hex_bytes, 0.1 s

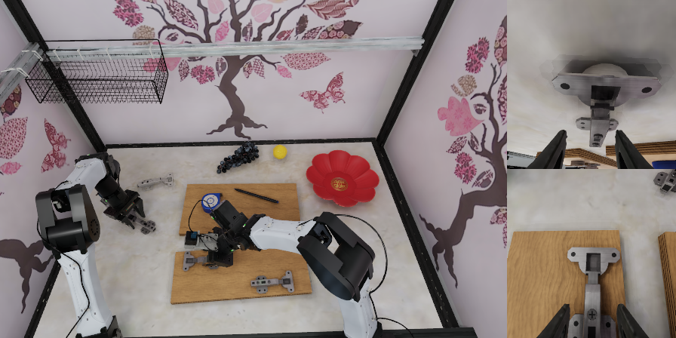R -150 839 356, -66 75 -4, -6 0 100, 44. L -398 858 491, 30 93 -19, 48 2 88, 45. Camera 891, -1 77 63, 100 1 0

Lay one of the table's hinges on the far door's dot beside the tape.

80280081880080080087080280380F800800800880
